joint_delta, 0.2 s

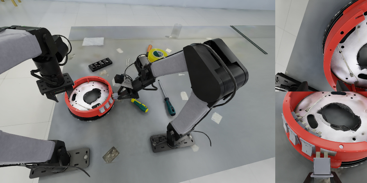R joints 17 95 45 -24 -51 -69, 244 -15 57, -6 80 -60, 100 6 -2, 24. L joints -9 84 67 -78 -6 -36, 224 218 123, -8 13 -99, 45 -88 -15, 40. Camera -80 1 555, 55 -18 -81, -19 -98 9

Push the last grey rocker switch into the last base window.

R502496495524501511476 L500500500500500500501
